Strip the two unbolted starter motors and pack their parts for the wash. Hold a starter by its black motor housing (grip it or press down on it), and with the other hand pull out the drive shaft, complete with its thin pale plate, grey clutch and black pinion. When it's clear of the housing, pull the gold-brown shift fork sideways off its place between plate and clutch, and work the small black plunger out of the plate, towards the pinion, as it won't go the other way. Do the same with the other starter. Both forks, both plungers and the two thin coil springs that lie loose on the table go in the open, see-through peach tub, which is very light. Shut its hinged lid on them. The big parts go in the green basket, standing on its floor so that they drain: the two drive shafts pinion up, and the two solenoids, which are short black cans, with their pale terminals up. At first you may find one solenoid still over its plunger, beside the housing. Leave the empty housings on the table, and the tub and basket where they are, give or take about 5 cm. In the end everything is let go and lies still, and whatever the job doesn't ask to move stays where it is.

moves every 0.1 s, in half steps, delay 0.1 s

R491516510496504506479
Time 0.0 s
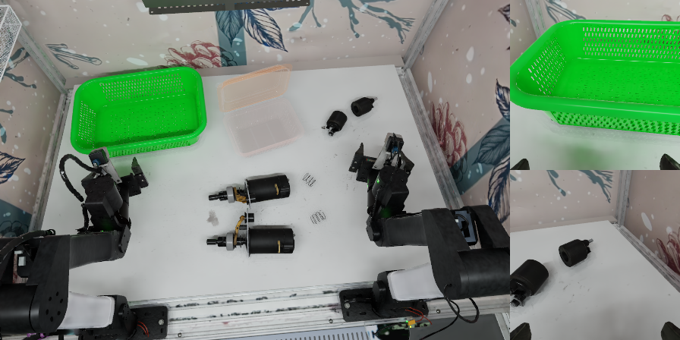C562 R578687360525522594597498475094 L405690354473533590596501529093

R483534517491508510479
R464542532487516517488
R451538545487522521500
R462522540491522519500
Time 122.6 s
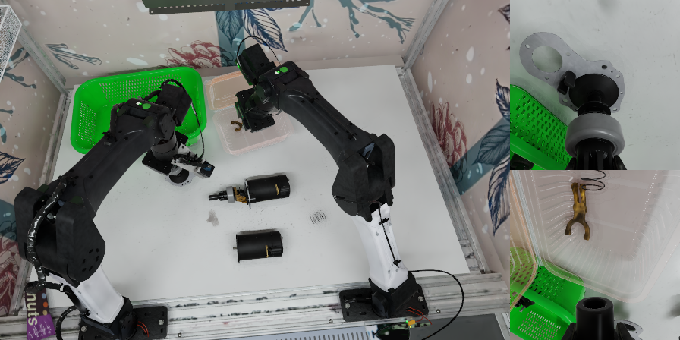C562 R488682380466590526538539416027 L442684350483597518459510409025

R491554556517508481490 L477552455477506511490
R489550551517508483490 L473554446475506513490
R487540545517506487490 L473548444473504512490
R490536533513506491490 L475542446475504513490
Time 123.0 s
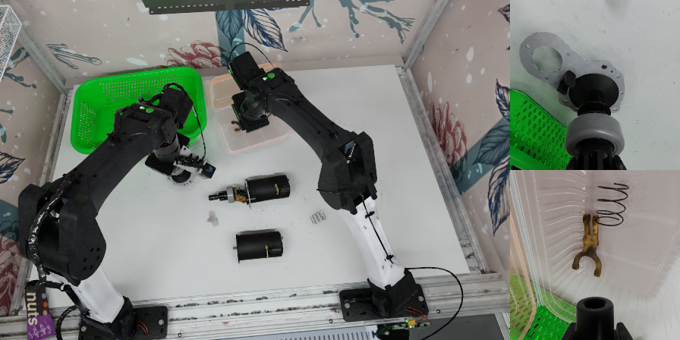C562 R487693387474591531539540417027 L442688350483597520459511410025

R490526525510504495490 L475536446475504513490
R491520521510504497490 L475536446475504513490
R489518517508502496490 L473534444473504512490
R491516514506502496490 L473534442473504512490
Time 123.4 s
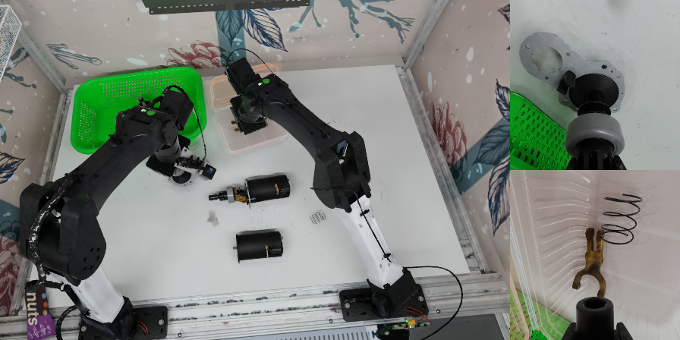C562 R486696390476591534539541418027 L442689351484597520459512410025

R494522506 L473532442473504512490
R496520504 L473534442473504512490
R496518504 L473532442473504512490
R498520502 L473532442473504512490
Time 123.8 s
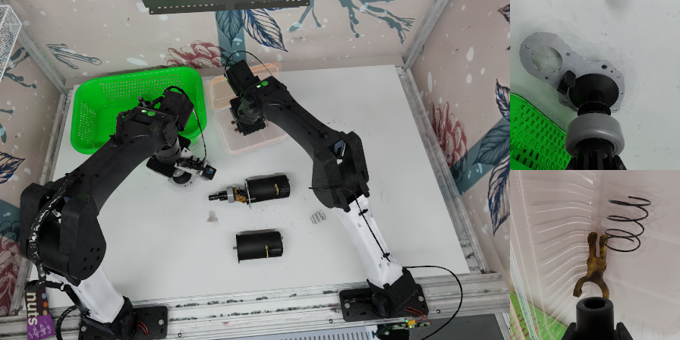C562 R486699391476591535539542418027 L442689351484597520459512410025

R498520502 L473532442473504512490
R498512502 L473530442473504512490
R498506502 L473530442473504512490
R498498502 L473530442473504512490
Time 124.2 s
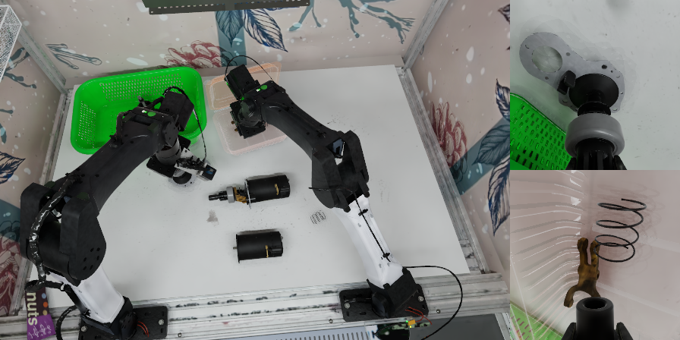C562 R486702391476591534539541418027 L442689351484597520459512410025

L473530442473504512490
L475526446475504513490
R500496500 L477520449477502511490
R498496500 L483512455480502507490
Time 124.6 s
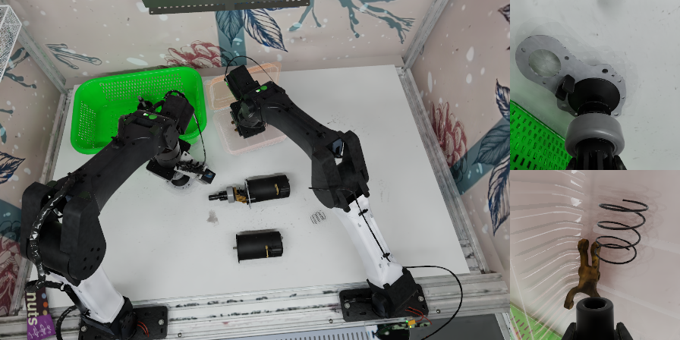C562 R486703391477591535539542418027 L440692349481597518457508410025

R498496500 L488508463482500505490
R500496500 L494502474488500503490
R500496502 L499500486494500500490
R502496502 L504498496
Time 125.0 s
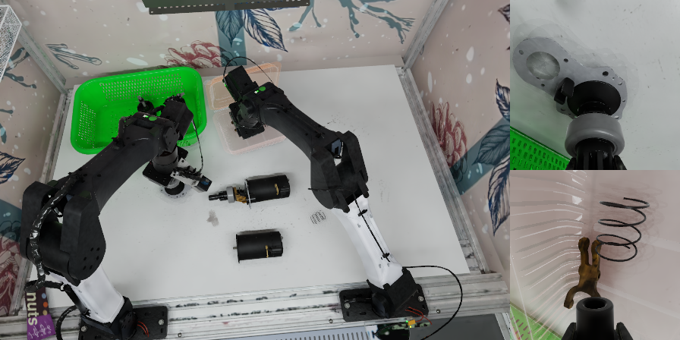C562 R486703391478591536539542418027 L438693344478597511457500410025

R500496502 L504498500
R500496502 L504498500
R500496502 L504498500
R500496502 L504498500
R500496502
R500496502
R500496502
R500496502
R500496500
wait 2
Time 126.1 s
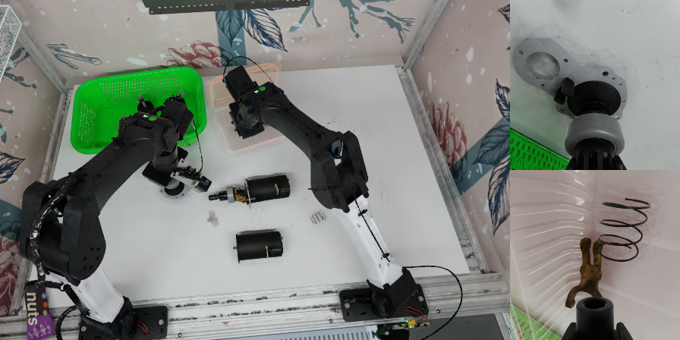C562 R486702391478591536539542418027 L438693344478597511457500410025

hold
R502498500500500502524 L502498500500500500524
R502498498500500502524 L502498500500500500524
R506484492500500502521 L500494498500500500521
R509470486 L500492502
R509438483502496500500 L500476500
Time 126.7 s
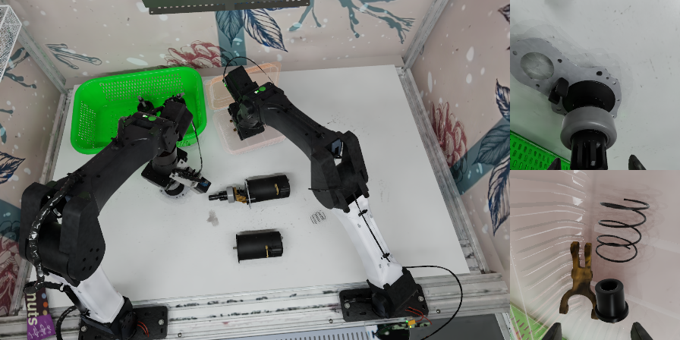C562 R486702390478591536539542418049 L438692343478597509456499410048

R509410483504492500500 L500460496
R513408477508482498500 L504438500502498498500
R518412471512470497500 L510422507504496496500
R529434458516460493500 L511432511503490490500
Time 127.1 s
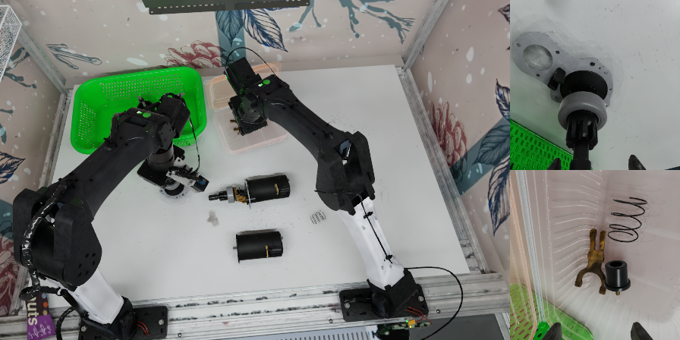C562 R487690388476589539543546422049 L438684343478597511457500410048

R537454452518452493500 L510450507499484486500
R535470456520448493500 L504478502493476476500
R528472466524446495500 L502496502494470468500
R526478471528444498500 L498510504494464464500
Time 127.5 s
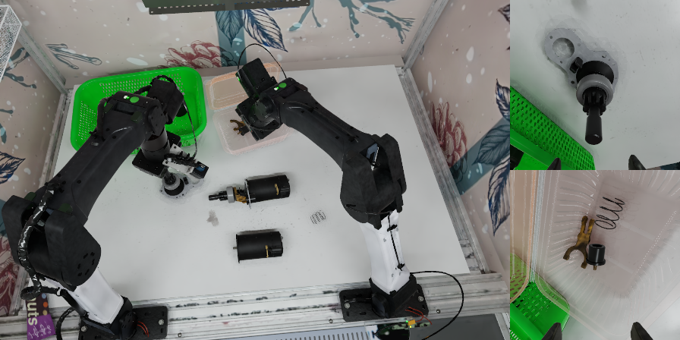C562 R494684379472588538561547436049 L438677343487599508466503406048

R526484467528444498500 L502512504496464460500
R524488465530442498500 L506512504496464458500
R524490465530440498500 L506512506499464456500
R524492465530440498500 L507512512501462456500
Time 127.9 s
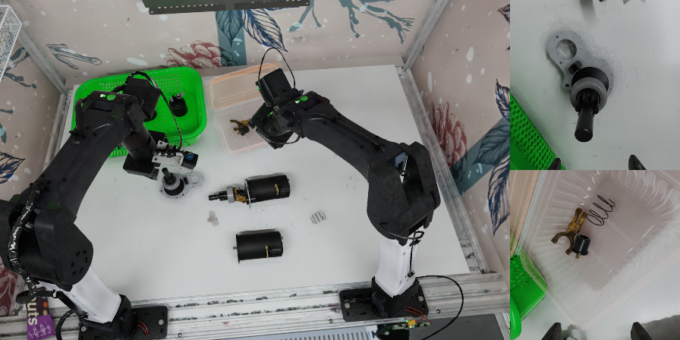C562 R501684371465585539576550458049 L436678341504600504485504401048

R524492465532440500500 L507512512503462454500
R524494463532440500500 L509510515503462454500
R524494461532440500500 L509508519503464454500
R522494461532438498500 L509506521503464454500
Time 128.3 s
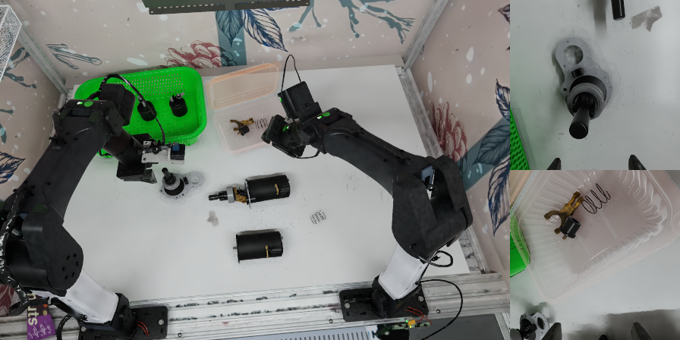C562 R509685365457582539584551484049 L434680340523597505506503400048

R523496457530438498500 L507506520503464454500
R523496455530438498500 L507506516504466458500
R525500453530438498500 L505506516506470462500
R525500451530438500500 L507504516508480470500
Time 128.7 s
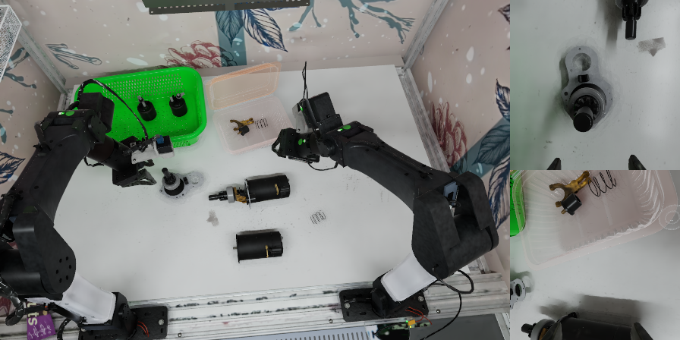C562 R515686358450579536586549512049 L433681340539592509525499403048

R525502449528438500500 L505504518507486478500
R525502447528436500500 L507502520507492484500
R525502447528436498500 L507502518507496490500
R526504441526436498500 L507502516506498492500
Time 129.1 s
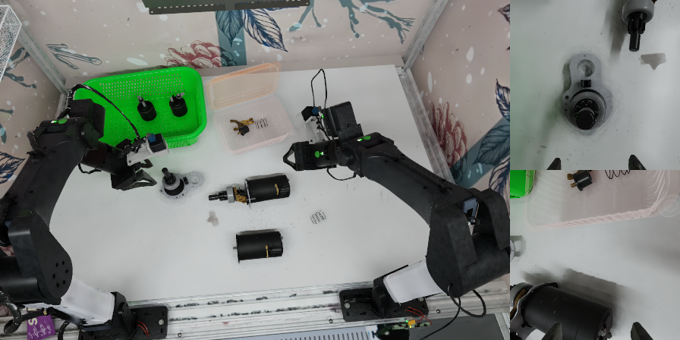C562 R521686353444576533582544536049 L433681340544589512530497405048

R526508435524436497500 L505502514504498494500
R528510432522436497500 L505504514504498494500
R528512428522436497500 L503502514504500494500
R528512428520434497500 L503504512
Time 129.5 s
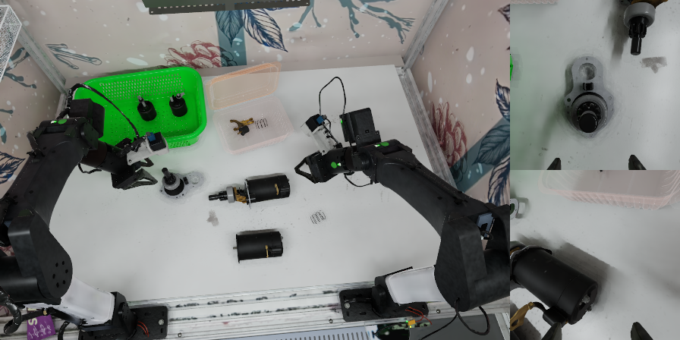C562 R529686346439575527570533564049 L434681341546588513530498405048

R528512426520434499500 L502504508
R528512426518434499500 L502506504
R529514422518436499500 L500508502
R527516421518436501500 L500508500
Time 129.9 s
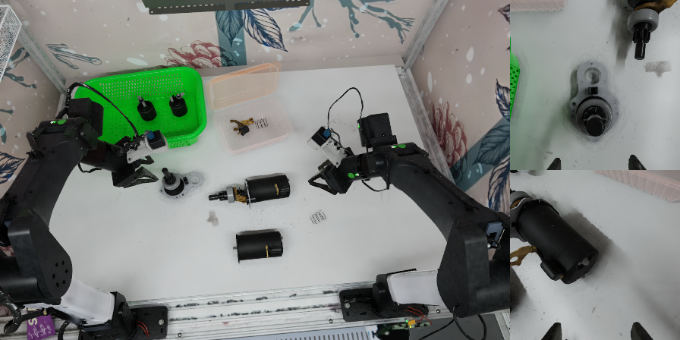C562 R536688340437576519551521583049 L434681342547587515531500405048

R525520423516436501500 L500508500
R524528425516436501500 L500508498
R522534427514440503500 L500506498
R512530439506454506500
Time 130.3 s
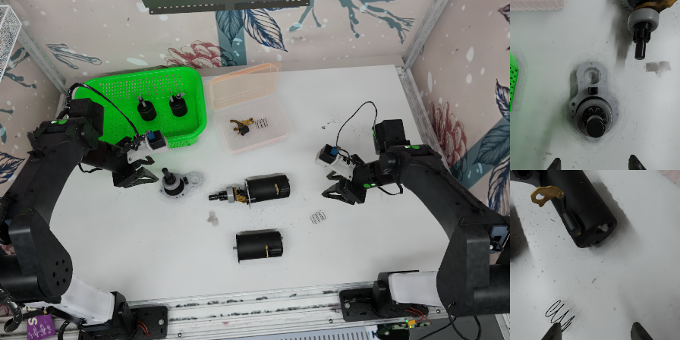C562 R542690333438577512528507596049 L434681342548587514531499405048

R505530442502460506500
R501528448502464508500
R503528448500468508500
R503526452496472508500
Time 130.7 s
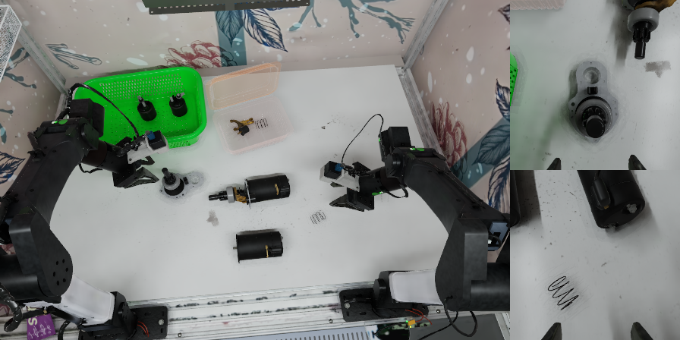C562 R545694329438578507512500599049 L434681342548587514531499405048

R498520458493478510500
R498518460493482510500
R498518458494484508500
R498520458492482508500
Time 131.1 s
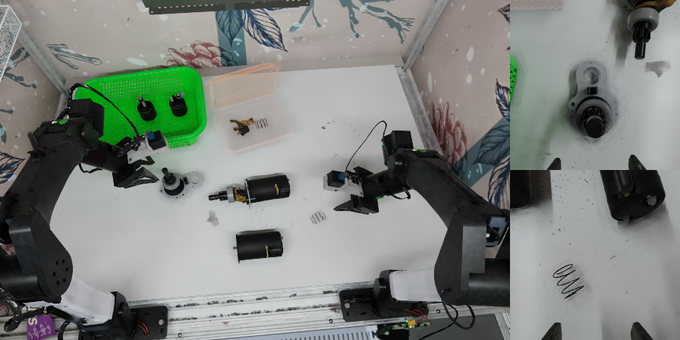C562 R547696328438578505503496600049 L434681342548587514531499405048

R498520458492482508500
R498518462490486507500
R496514464488490507500
R492512463486494507500
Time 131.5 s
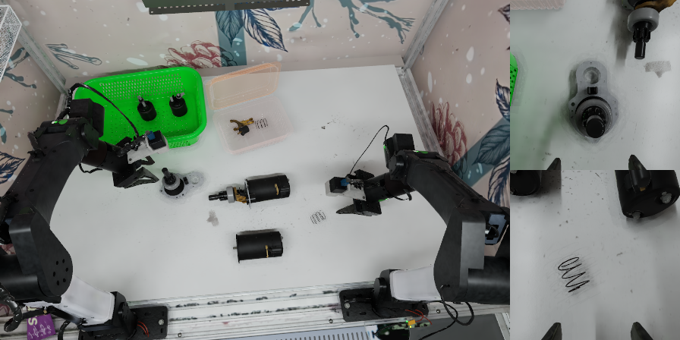C562 R548697327438578503496493600049 L434681342548587514531499405048

R492510465484496507500
R492510465484498507500
R492510465484498507500
R492508471486498507500
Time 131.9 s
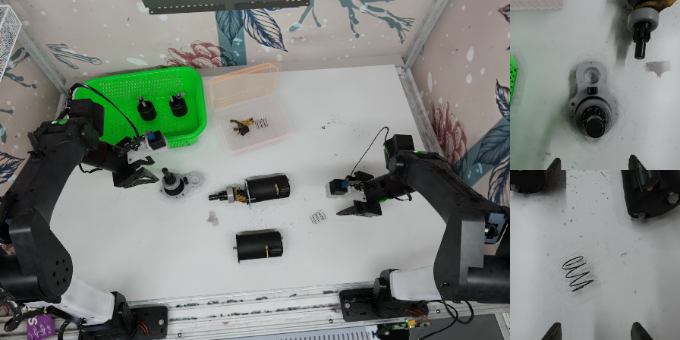C562 R548698325438578500495496600049 L434681342548587514531499405048

R493502482490500505500
R492498492496500506500
R494496498
R496496500
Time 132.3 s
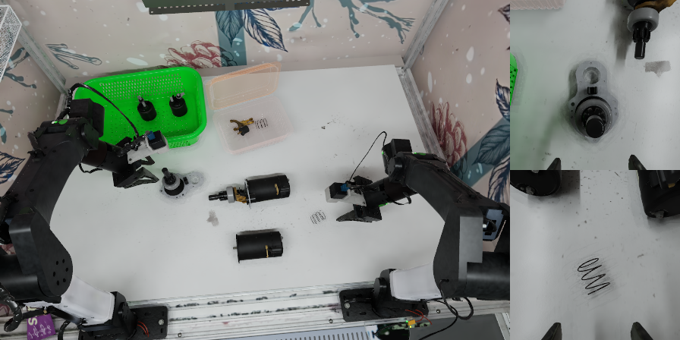C562 R547699322436577496494500600049 L434681342548587514531499405048

hold
hold
hold
hold
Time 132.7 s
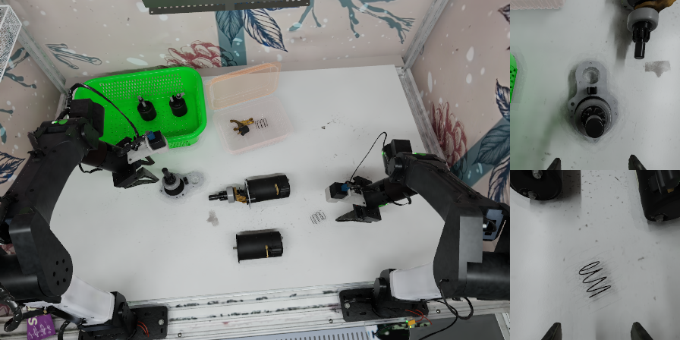C562 R547698322435576496495500600049 L434682342548587514531498405048

R489512509 L505516510500496502500
R477524515 L511530519
R465538514 L517546521502494502500
R461542512 L523548521504494502500
R465538514504506498500 L521542519506494502500
R479522519506508498500 L513522523508494502500
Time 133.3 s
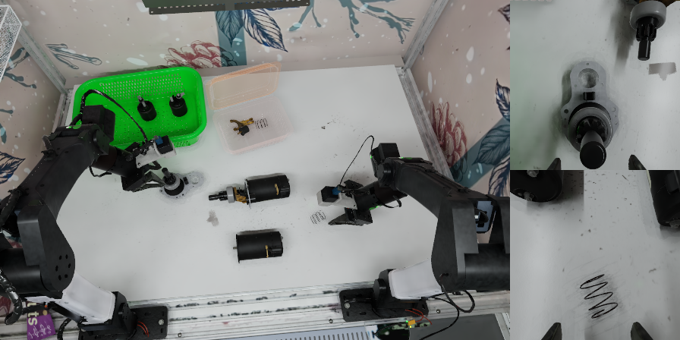C562 R542705321436576494493503600049 L437690342548587511531495405048

R481518519506506500500 L509516523508494502500
R483518517506506500500 L507514518508494502500
R481518511506504500500 L509516513506496504500
R482518507 L507516510504496504500
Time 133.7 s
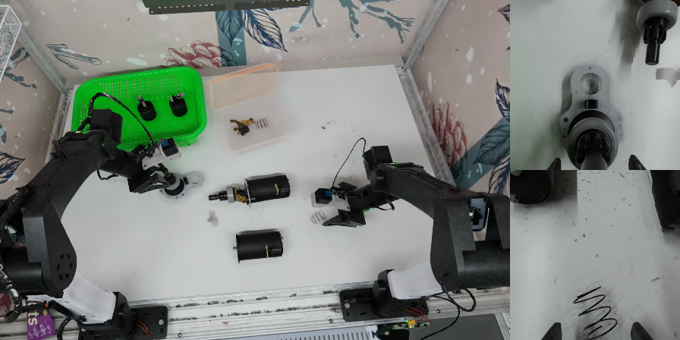C562 R540707321436576495495502600049 L439693342547587513533496406048

R485514511 L505510512506498502500
R485512509 L503510512
R488512507 L504510508
R486512503 L506508508
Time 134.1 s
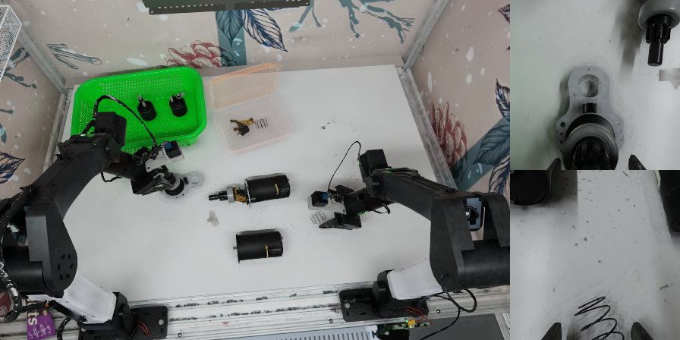C562 R538709321436576496496501600049 L440694343547587514533497406048

R490508507 L506506508
R493504512 L504502508
R495502514 L502500508
R495502512 L500500508
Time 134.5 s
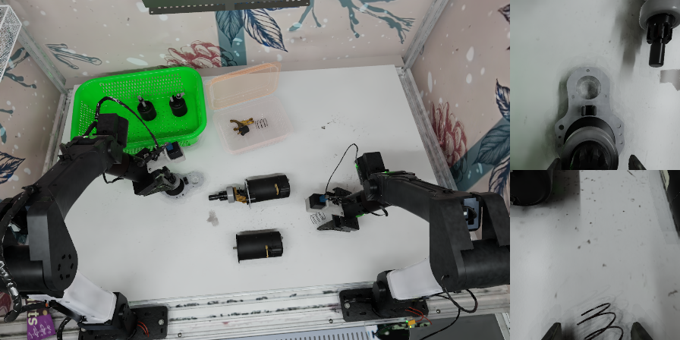C562 R537710320436576496496501600049 L440695343547587514533498406048

R495502510 L500500508
R495502510 L500500508
R496502508 L500500506
R498502504 L500500504
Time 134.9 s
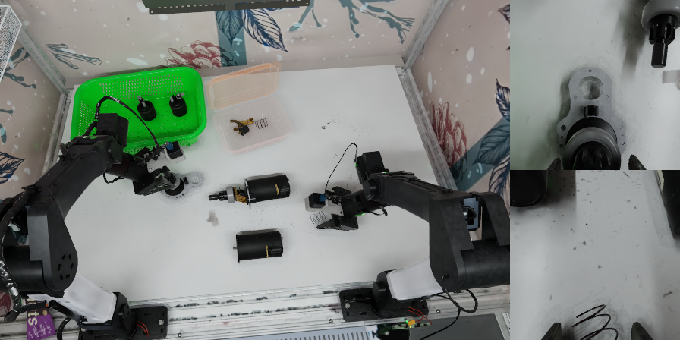C562 R537710321435576498496500600049 L440695343547587515533499406048

R500500502
hold
hold
hold
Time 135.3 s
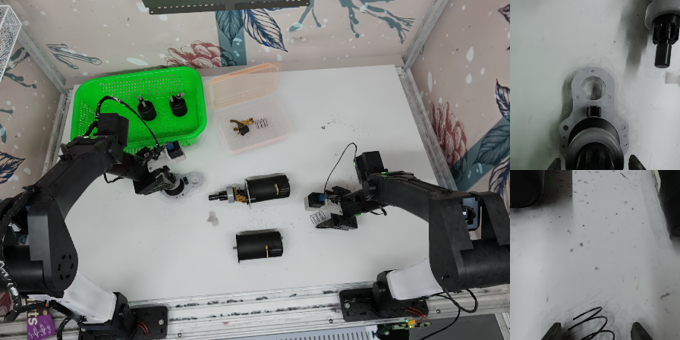C562 R536710322435576498497499600049 L440695344546587516534499406048

hold
R502500500500498498460 L500498500500500500460
R502500500500498498460 L500498500500500500460
R500500500500498498465 L500500500500500500472
R502500500500500498466 L500500500500500500475
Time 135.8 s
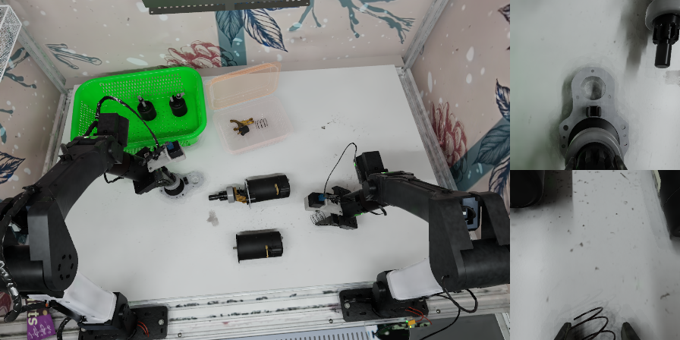C562 R536710321435576498496499600035 L440695344546587516534499406026

R502500500500500498467 L500500500500500500475
R502500502500500498467 L500500500500500500475
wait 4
R502476494 L500472492
R503452484 L501446484
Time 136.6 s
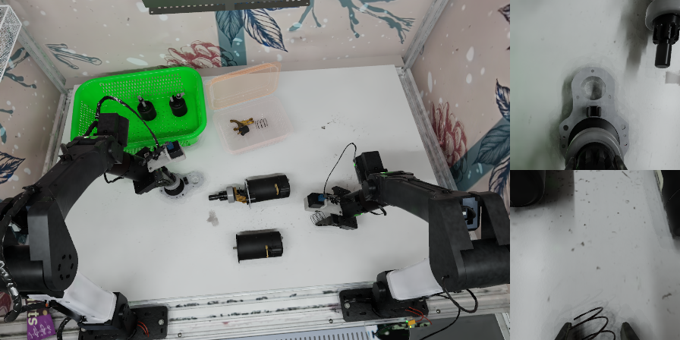C562 R537710321436577497496500600034 L440695344546587516534499406026

R500422498504498498490 L499404490502498500490
R495404516508496494490 L498362498504496498490
R486406541515494487490 L493328520516490495490
R488442525509496488490 L497358520520492493490
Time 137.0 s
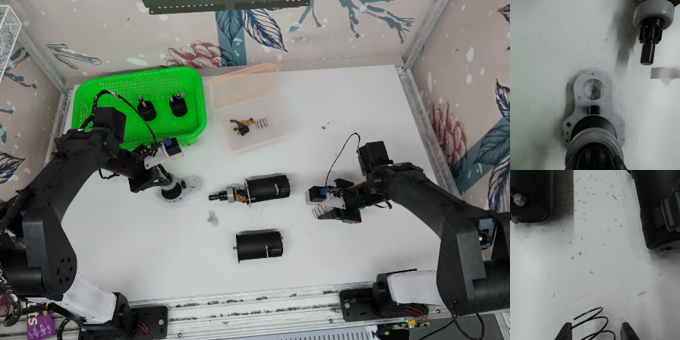C562 R536699324438578501494495600034 L439688342543589512535495406026

R486450533511496483490 L492350526527488490490
R484464539511496481490 L488356525529486488490
R472458560519494479490 L484348533531484488490
R470468566519496481490 L484342539539484486490
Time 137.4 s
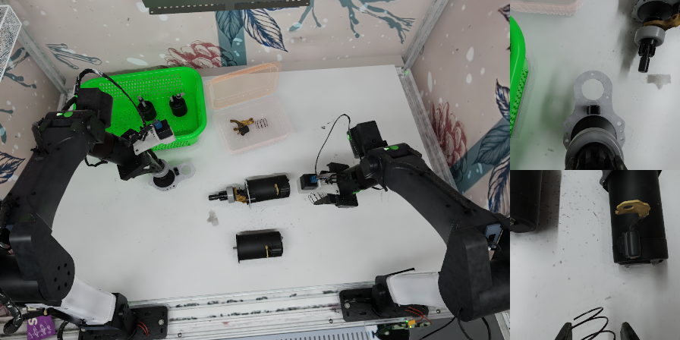C562 R531688332445583505487485598034 L436673345542589518541499409026

R483484547513500485490 L492362532537488488490
R481492553513500485490 L490372533535486488490
R474492565515500483490 L486378537533482488490
R461490582519498483490 L477372547535478486490
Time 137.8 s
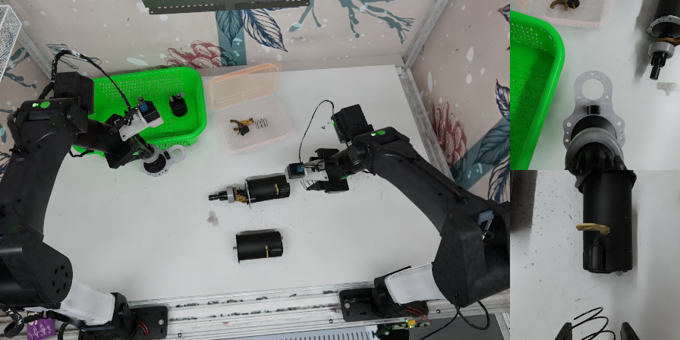C562 R527686339452588508482481597034 L433663348541587527549504413026

R470490564517500489490 L481384545535484488490
R472490566519500489490 L477398551531480490490
R468490574521498487490 L473412556527476490490
R457488590523496485490 L464418564527472490490
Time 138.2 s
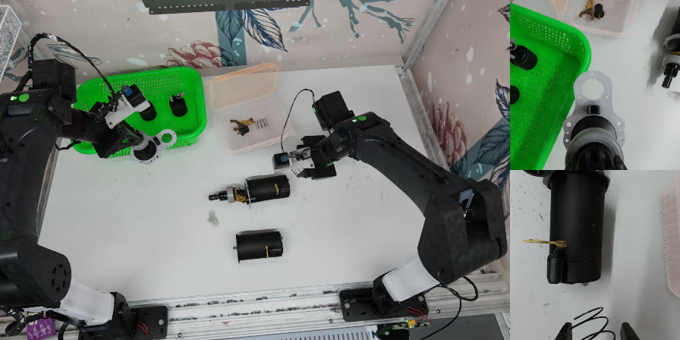C562 R521685348459590513478476595034 L429656353539585535559506419026

R468492568519498489490 L469426558527476492490
R470498566519498489490 L466424562528476494490
R468500570519498489490 L464418568530472494490
R455500587521496487490 L457412578533468492490
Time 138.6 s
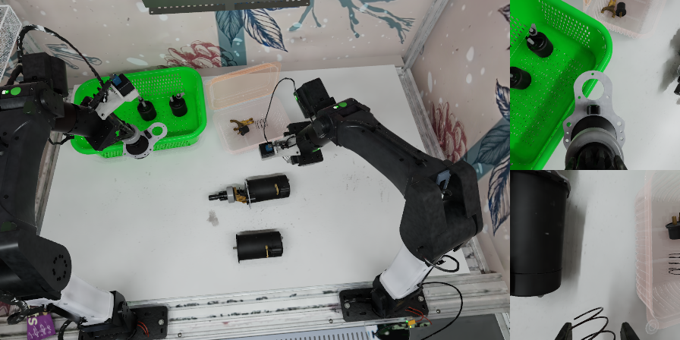C562 R515685358465592519474471592034 L424655357535586538569504428026

R466500568517496491490 L464416568532474494490
R468504566517496491490 L460416570534474496490
R468508568517496491490 L458414574534472496490
R455510583519494489490 L451410581534468496490
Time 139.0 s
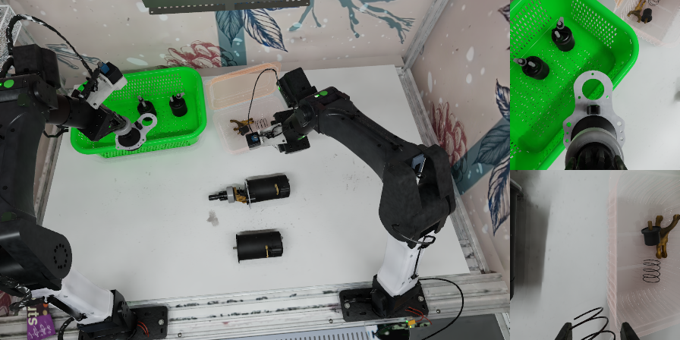C562 R509686369469592525471466589034 L418654362530586542579502439026

R466512562514496493490 L460410572536474498490
R468512560515496491490 L458410570536472498490
R468510566515496491490 L456408570536470498490
R455510585519494489490 L449404579536466498490
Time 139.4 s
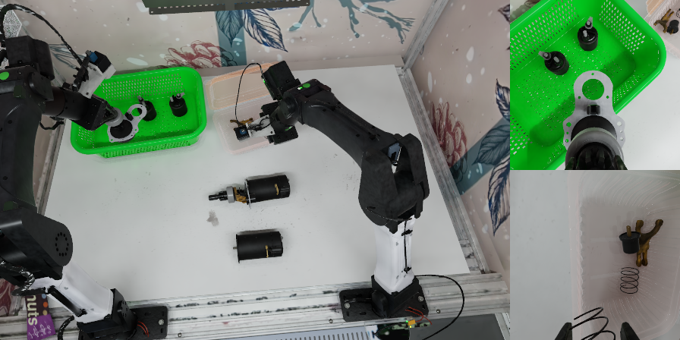C562 R504688377472592528467463587034 L413653368524586545587502450026

R466512560512496493490 L456408568536474500490
R471522552511496491490 L448412571534468500490
R469526554509496490490 L439414577530462500490
R473518552510496493490 L450412573532468502490
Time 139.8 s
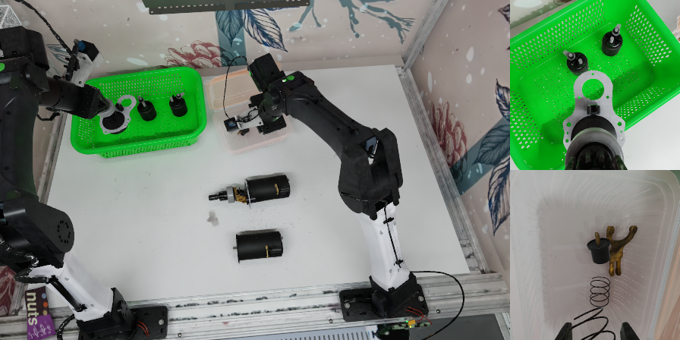C562 R497690388476591534464459584034 L407652375517586548594501466026

R480528539506496494490 L448438571528468502490
R489534523502498494490 L450462561520468501490
R489526523 L459460558520474501490
R491524519 L459476558518476503490
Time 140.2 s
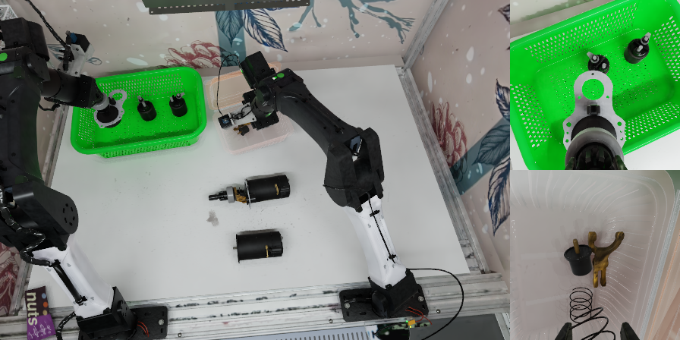C562 R495694393478591535462459583034 L401657382510588546598499480026

R495524512 L461484550518478503490
R495522512506498500490 L461492550516478503490
R493524512506498502490 L459500556516480503490
R495524512 L458510564518482503490
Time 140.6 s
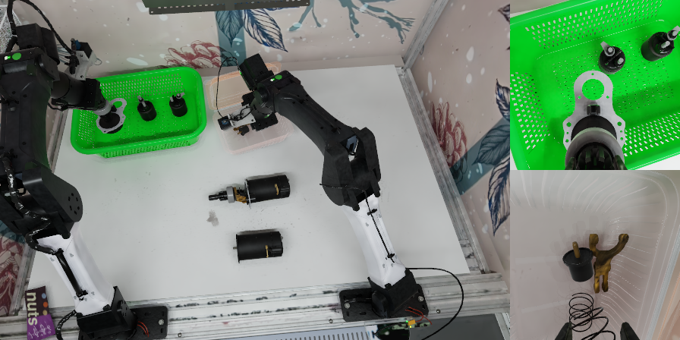C562 R495698392479592534461461583034 L398668384507592538599497489026

R493514516508498502490 L460500568522484503490
R491508517508498504490 L462494570528488506490
R491508517508500504490 L464492570532492506490
R493508516506500502490 L468476564534494508490
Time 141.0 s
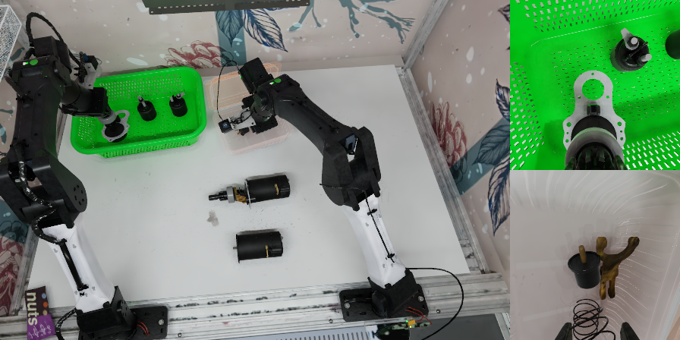C562 R495699393479591534461460583034 L396680388506594534600496495026

R495512514 L471490556532496508490
R495512512 L473500550530496506490
R495512512 L475492549530498506490
R495512512 L475478547532498506490
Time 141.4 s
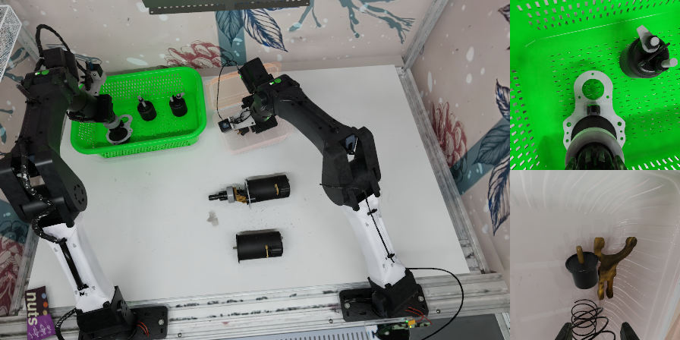C562 R495699393478591534461460583034 L395690389506594533600496496026

R495512512 L475468549534498508490
R495512512 L478474541532498506490
R495514510 L480468537528498506490
R498514506 L480462537528498506490
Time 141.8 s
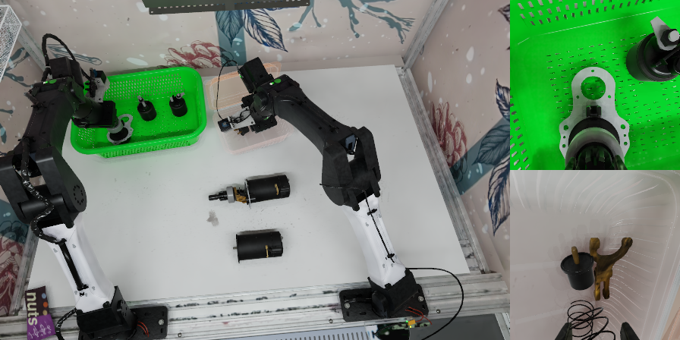C562 R494699394478591536461458582034 L394694390505593536600496496026

R500510504 L480466535526498506490
R500504502 L480472531524498505490
L482476527522498505490
L482480525520498505490
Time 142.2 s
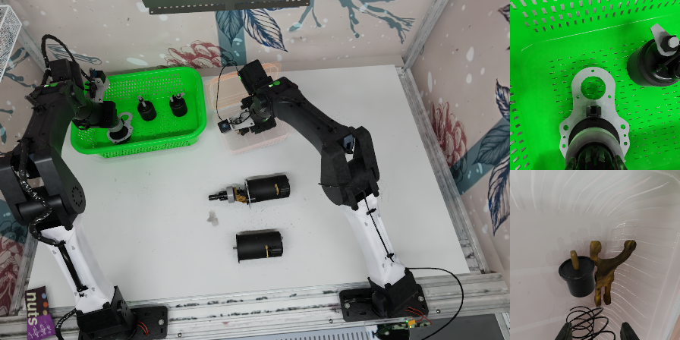C562 R494701394478591536461458582034 L394694391504592540600497495026

L483486523518498503490
L483486523516498503490
L483484521514498503490
L483486519512498503490
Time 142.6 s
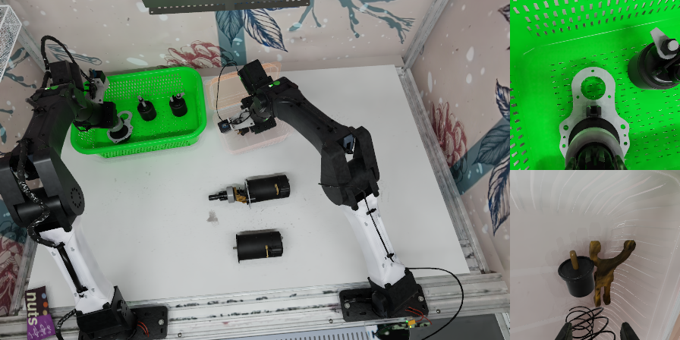C562 R494701394478591536461458582034 L394694391504591542600498495026

L485484519512498503490
L485484519512498503490
L485486519512498503490
L485486517512498503490
